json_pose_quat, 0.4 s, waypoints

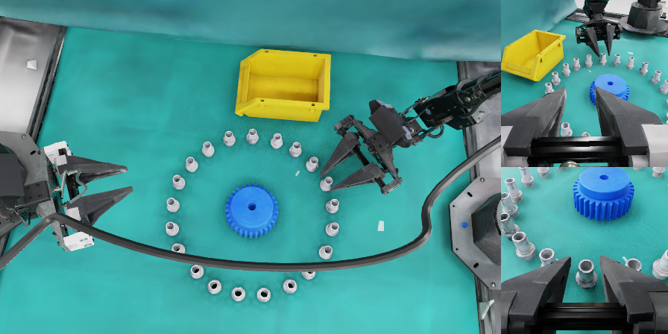R 65 -150 42, -54 74 -39, 81 59 -1, 28. L -22 183 189, 43 -89 -13, -90 -44 0, 28. Camera -214 -18 801, 36 2 -93, 10 -100 1
{"right": {"position": [0.065, -0.150, 0.042], "rotation": [0.494, -0.380, -0.742, -0.249], "gripper": 0.028}, "left": {"position": [-0.022, 0.183, 0.189], "rotation": [0.349, 0.638, -0.400, 0.558], "gripper": 0.028}}

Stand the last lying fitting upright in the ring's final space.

{"right": {"position": [0.052, -0.166, 0.130], "rotation": [0.453, -0.314, -0.759, -0.345]}, "left": {"position": [-0.022, 0.183, 0.190]}}
